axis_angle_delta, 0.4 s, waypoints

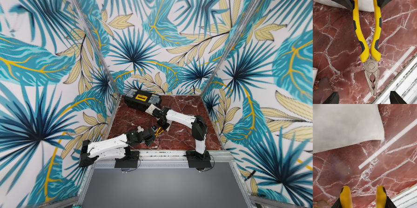R 213 -3 109, -5 0 -100, -68 -73 3, 48. L 115 102 151, 35 -36 -87, -72 -70 0, 60. Camera -120 59 891, 62 0 -78, 0 -100 0

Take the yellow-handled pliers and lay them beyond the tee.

right position: 0.6 -0.1 0.9; rotation: -0.41 -0.70 -0.59 3.3; gripper: 0.2
left position: 0.1 0.1 0.4; rotation: -0.54 -0.34 0.77 0.5; gripper: 6.0
